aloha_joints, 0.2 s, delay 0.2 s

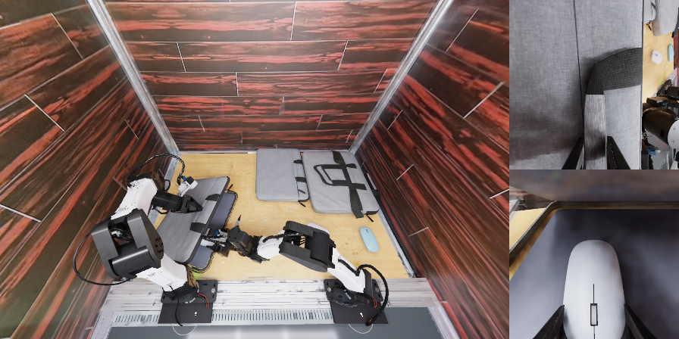R joints 71 136 70 44 -6 -2, 179 253 18, 22 90 -37, 97 -24 -1, 55. L joints 23 96 72 -81 42 43, 269 298 153, 8 -69 -72, -28 -71 65, 19. Camera -46 59 801, 63 0 -78, -1 -100 -1
[0.395, 1.674, 1.265, -1.407, 0.732, 0.746, 0.20, 1.236, 2.378, 1.227, 0.770, -0.098, -0.039, 0.58]

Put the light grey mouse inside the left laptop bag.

[0.395, 1.674, 1.265, -1.407, 0.732, 0.746, 0.00, 1.248, 2.427, 1.324, 0.761, -0.054, -0.021, 0.52]
